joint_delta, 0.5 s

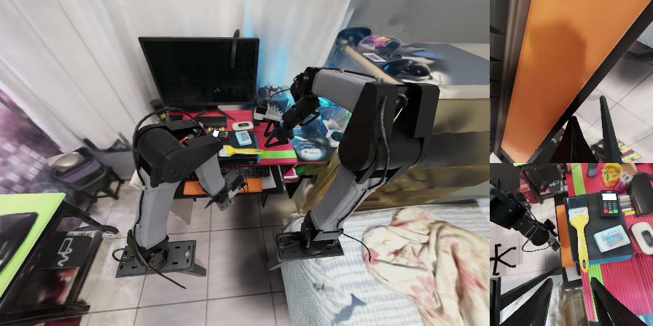R joints 0 99 84 -73 -35 -80, 324 -131 170, 2 58 -81, 99 -15 -8, 57. L joints -47 121 36 10 -15 15, 239 48 -112, 37 0 -93, -81 -50 -32, 0. Camera -85 2 570, 60 -8 -79, -9 -100 4

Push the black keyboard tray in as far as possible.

R494470482478504482501 L519502523497504516500
